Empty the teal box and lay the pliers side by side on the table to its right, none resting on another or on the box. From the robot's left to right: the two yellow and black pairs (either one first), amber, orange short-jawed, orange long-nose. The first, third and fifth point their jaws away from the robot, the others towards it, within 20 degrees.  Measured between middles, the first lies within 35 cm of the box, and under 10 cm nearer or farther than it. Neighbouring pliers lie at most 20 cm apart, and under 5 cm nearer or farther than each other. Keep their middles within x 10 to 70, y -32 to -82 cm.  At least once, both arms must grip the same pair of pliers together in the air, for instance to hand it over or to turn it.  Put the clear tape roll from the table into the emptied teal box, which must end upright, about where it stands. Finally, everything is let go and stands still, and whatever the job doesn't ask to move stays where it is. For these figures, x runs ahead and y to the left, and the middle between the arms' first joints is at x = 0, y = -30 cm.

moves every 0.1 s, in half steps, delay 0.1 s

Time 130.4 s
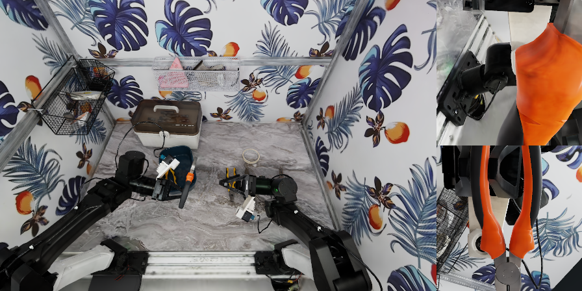C552 R504646327401484500513415449092 L476652320596524487516413454014

R501500510504506504500
R501500510502506502500
R501500510500506502500
R501500510498506502500
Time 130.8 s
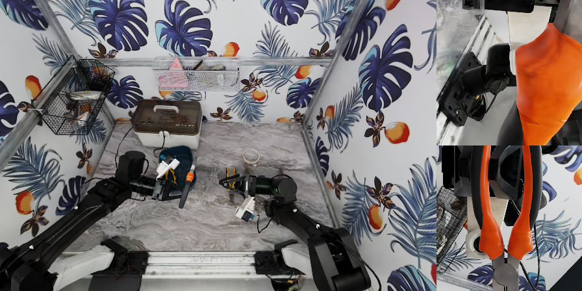C552 R504646327401484500514417447092 L476652320596524487516413454014

R501502510498506502500
R501502510
R501502508
R500504506
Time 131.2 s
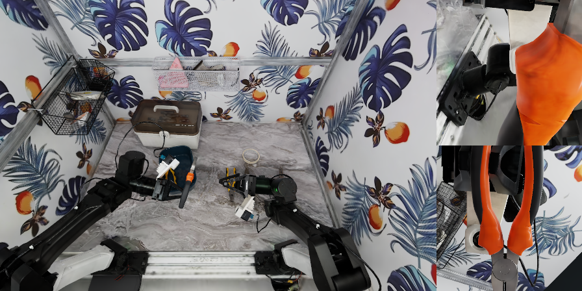C552 R504645328401483501513417446092 L476652320596525487516412455014

hold
hold
hold
hold
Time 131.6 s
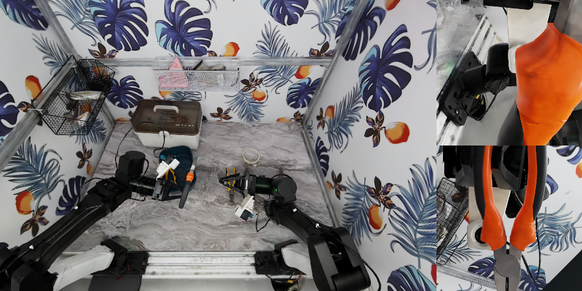C552 R504645329401483502513417446092 L476652320596525487516412455014

hold
R480496502498500500500
R460490503496502500500
R444488508494504500500
R439482519496510500500
R440482525496512500500
